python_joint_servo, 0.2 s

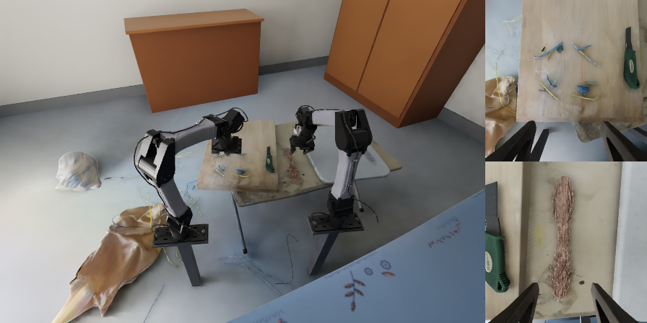R joints 9 102 73 -47 -2 10, 371 -242 76, 22 8 -97, 0 -100 -8, 62. L joints -43 83 71 -51 -16 -33, 291 107 177, 51 -8 -85, -12 -99 2, 76. Camera -506 117 853, 73 -7 -68, -9 -100 0
right.servo_j([0.152, 1.776, 1.283, -0.827, -0.035, 0.166])
right.gripper.move(0.062)
left.servo_j([-0.758, 1.453, 1.245, -0.883, -0.281, -0.571])
left.gripper.move(0.076)

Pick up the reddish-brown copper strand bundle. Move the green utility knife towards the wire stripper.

right.servo_j([0.180, 1.859, 1.298, -0.756, -0.023, 0.219])
right.gripper.move(0.061)
left.servo_j([-0.896, 1.653, 1.281, -0.678, -0.401, -0.738])
left.gripper.move(0.072)
